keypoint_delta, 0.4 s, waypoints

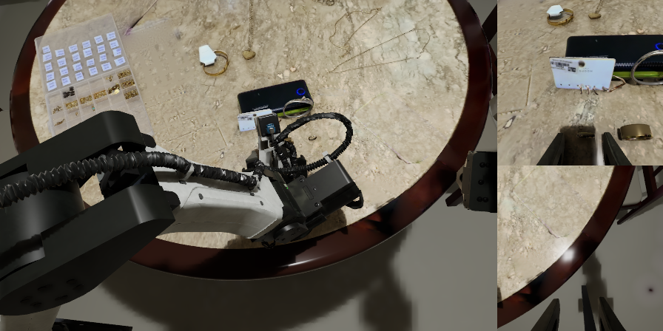R 275 443 196, 6 87 49, 99 -1 -10, 35. L -10 556 304, -20 48 85, 98 2 22, 35. Camera 568, -6 89 45, 100 7 0

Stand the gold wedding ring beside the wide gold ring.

R500500500496500500505500499 L502486493506500501497500499
